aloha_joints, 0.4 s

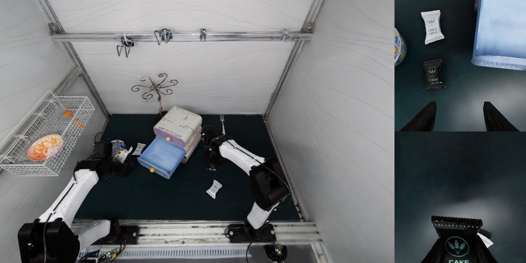R joints 29 97 71 -54 4 45, 308 -149 100, 19 2 -98, -28 -96 -7, 36. L joints 1 64 47 -44 10 22, 273 284 137, 46 -17 -87, -38 -93 -2, 55. Camera -123 -55 892, 63 -1 -77, -1 -100 0
[0.018, 1.124, 0.812, -0.762, 0.182, 0.379, 0.62, 0.499, 1.693, 1.247, -0.946, 0.073, 0.786, 0.41]

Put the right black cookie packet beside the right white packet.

[-0.232, 0.908, 0.637, -0.608, 0.159, 0.199, 0.63, 0.457, 1.789, 1.089, -0.649, 0.020, 0.685, 0.38]
